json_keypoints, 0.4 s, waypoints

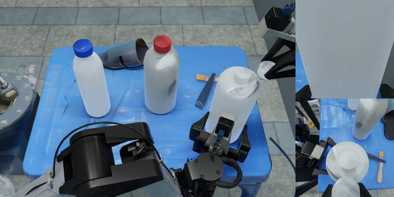R 279 -228 264, 3 66 -75, 100 -5 1, 34. L 260 -174 81, 91 -42 0, -42 -91 1, 91. Camera -123 4 722, 58 2 -81, 1 -100 -1
{"right": {"points": [275.0, -306.6, 353.8, 252.0, -226.3, 263.4, 306.3, -228.8, 263.7]}, "left": {"points": [150.8, -123.7, 80.9, 236.2, -224.7, 82.2, 283.0, -123.9, 80.7]}}

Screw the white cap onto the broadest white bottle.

{"right": {"points": [275.2, -306.5, 353.8, 253.0, -226.3, 263.5, 305.3, -228.8, 263.6]}, "left": {"points": [162.2, -125.6, 79.7, 244.8, -229.2, 79.3, 294.6, -128.7, 79.0]}}
